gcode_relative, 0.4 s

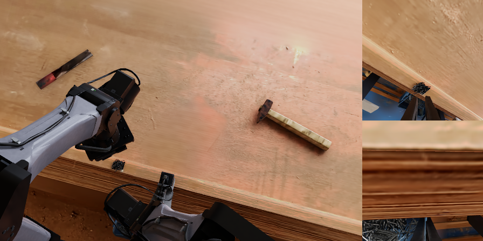R 150 11 -51, 32 -6 -95, 0 -100 7, 3. L 254 158 59, 4 -3 -100, 67 -74 5, 12. Camera -2 -3 872, 42 3 -91, 24 -97 8

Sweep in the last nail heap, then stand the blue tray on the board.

T1 G91 G1 X0.0 Y7.1 Z-0.2 A0.0 B0.0 C0.0 S0.5
T2 G91 G1 X0.9 Y-0.2 Z-11.9 A0.0 B0.0 C0.0 S11.2
